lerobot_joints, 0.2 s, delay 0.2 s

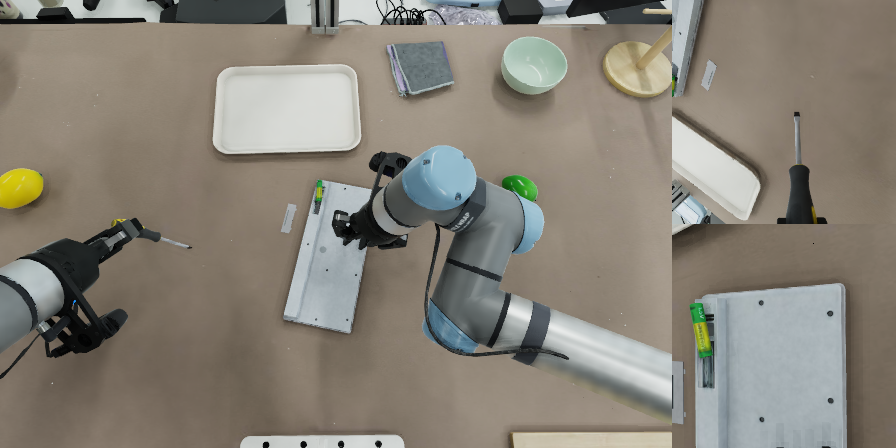R joints 31 -55 85 -62 112 86, 449 -61 35, 6 28 -96, -20 -94 -29, 28. L joints -20 -87 -120 -129 -65 79, 423 293 164, 67 -19 -72, -27 84 -47, 24. Camera 190 -15 789, 36 -1 -93, -1 -100 1
{"right_j1.pos": 30.6, "right_j2.pos": -54.8, "right_j3.pos": 85.2, "right_j4.pos": -61.7, "right_j5.pos": 112.2, "right_j6.pos": 85.8, "right_grip.pos": 32, "left_j1.pos": -20.0, "left_j2.pos": -87.2, "left_j3.pos": -120.4, "left_j4.pos": -128.9, "left_j5.pos": -65.3, "left_j6.pos": 79.0, "left_grip.pos": 27}

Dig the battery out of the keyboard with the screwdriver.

{"right_j1.pos": 31.2, "right_j2.pos": -54.7, "right_j3.pos": 87.0, "right_j4.pos": -63.8, "right_j5.pos": 112.9, "right_j6.pos": 85.3, "right_grip.pos": 32, "left_j1.pos": -20.0, "left_j2.pos": -87.1, "left_j3.pos": -120.3, "left_j4.pos": -129.5, "left_j5.pos": -64.9, "left_j6.pos": 23.2, "left_grip.pos": 0}
